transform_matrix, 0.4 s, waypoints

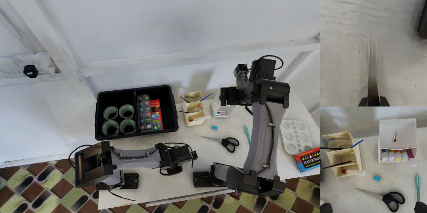R 271 -274 311, 48 1 -88, -2 -100 -2, 92. L 65 -53 34, 3 -29 -96, -97 -23 4, 14. Camera -89 15 900, 49 0 -87, -2 -100 -2
right matrix: 0.879 -0.024 0.476 0.271 -0.031 -0.999 0.007 -0.274 0.476 -0.021 -0.879 0.311; gripper: 0.092
left matrix: 0.236 -0.971 0.028 0.065 -0.929 -0.234 -0.287 -0.053 0.285 0.042 -0.958 0.034; gripper: 0.014

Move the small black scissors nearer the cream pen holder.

left matrix: 0.244 -0.966 0.085 0.072 -0.908 -0.259 -0.330 -0.069 0.341 0.003 -0.940 0.027; gripper: 0.000
